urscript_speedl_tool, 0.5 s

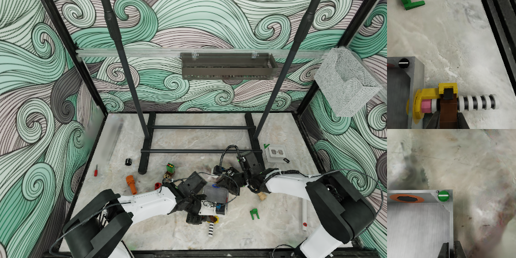R 117 800 339, -69 71 15, 21 0 98, 4. L 66 790 203, 59 79 -15, -21 -3 -98, 15. Camera 844, 1 78 63, 100 -1 0

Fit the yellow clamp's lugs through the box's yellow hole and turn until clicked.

speedl(in_tool([0.000, 0.000, -0.002, 0.00, 0.00, 0.00]), a=5) # right
rq_move(255) # right
speedl(in_tool([0.019, 0.001, 0.007, 0.00, -0.55, 0.00]), a=5) # left
rq_move(255) # left
